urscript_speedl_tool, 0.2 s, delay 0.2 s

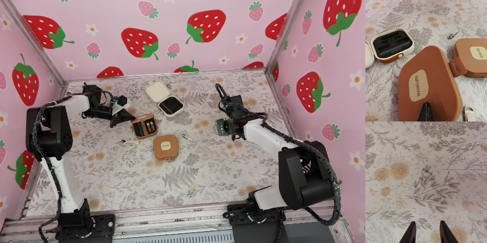R 163 757 481, -9 85 52, 99 0 17, 30. L -238 763 535, 85 51 11, 13 0 -99, 0. Camera 849, -2 83 56, 100 2 0

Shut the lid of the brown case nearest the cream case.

speedl(in_tool([0.000, 0.000, 0.000, 0.00, 0.00, 0.00]), a=5) # right
rq_move(172) # right
speedl(in_tool([-0.055, 0.106, 0.073, -0.11, -0.24, -0.18]), a=5) # left
rq_move(255) # left
